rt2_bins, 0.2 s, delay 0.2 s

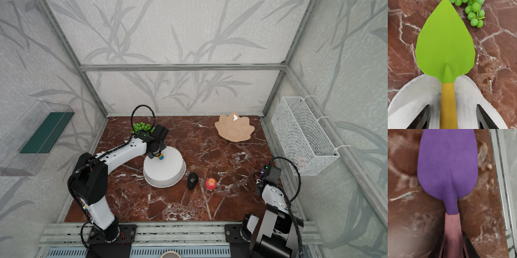R 190 -442 19, 29 -39 -87, -23 -91 33, 21. L 389 148 107, 49 15 -86, 60 -77 21, 54. Camera -126 -63 886, 64 0 -76, 0 -100 0

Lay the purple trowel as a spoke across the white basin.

0 131 138 143 129 129 153 230 128 128 128 128 128 128 105
